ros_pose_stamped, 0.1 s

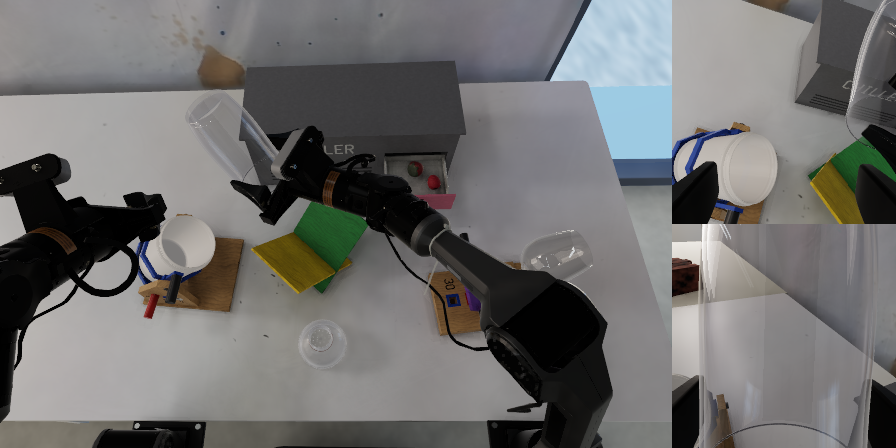R 399 132 269, 42 89 -17, 91 -42 0, 84. L 271 265 355, 71 -8 -70, 13 -96 25, 77. Camera 6 -18 852, 44 4 -90, 1 -100 -4
right_pose: {position: {x: 0.3994, y: 0.1322, z: 0.2689}, orientation: {x: -0.643, y: -0.411, z: -0.546, w: 0.346}}
right_gripper: {position: 0.0838}
left_pose: {position: {x: 0.2713, y: 0.2649, z: 0.3550}, orientation: {x: 0.916, y: 0.108, z: 0.377, w: 0.090}}
left_gripper: {position: 0.0766}

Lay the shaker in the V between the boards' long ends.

right_pose: {position: {x: 0.4462, y: 0.1107, z: 0.3068}, orientation: {x: -0.702, y: -0.265, z: -0.572, w: 0.332}}
right_gripper: {position: 0.0729}
left_pose: {position: {x: 0.2486, y: 0.3053, z: 0.2907}, orientation: {x: 0.933, y: 0.075, z: 0.351, w: -0.002}}
left_gripper: {position: 0.0756}
